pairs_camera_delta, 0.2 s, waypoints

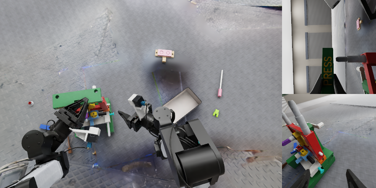R -58 53 758, -79 -42 45, 61 -65 46, 63. L -186 27 645, 58 -76 29, -2 34 94, 18. Camera 875, 0 -36 -93

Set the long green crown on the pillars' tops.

R: position x=+0 y=+0 z=+0 rotation rx=-0.1 ry=+0.0 rz=+0.0 grip=-1 | L: position x=-1 y=+3 z=+5 rotation rx=-1.1 ry=+0.5 rz=-1.1 grip=-18
